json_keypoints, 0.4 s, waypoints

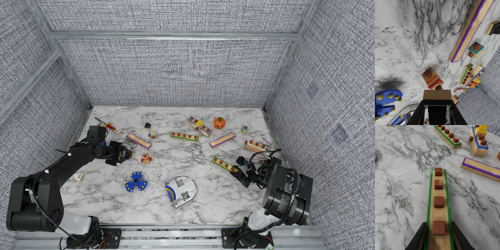R 281 -290 37, 55 67 -50, 81 -59 10, 31. L 330 219 99, 40 -47 -79, 83 -19 53, 30. Camera -128 -60 869, 64 -1 -77, 0 -100 1
{"right": {"points": [215.3, -370.8, 96.4, 260.6, -275.3, 34.2, 301.5, -305.1, 39.1]}, "left": {"points": [282.9, 275.5, 193.9, 351.3, 214.1, 112.8, 309.6, 223.7, 86.0]}}

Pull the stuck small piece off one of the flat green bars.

{"right": {"points": [204.3, -366.4, 70.2, 258.9, -272.4, 18.5, 275.3, -283.9, 18.7]}, "left": {"points": [296.6, 325.8, 177.2, 330.2, 277.7, 72.1, 311.0, 280.1, 66.8]}}
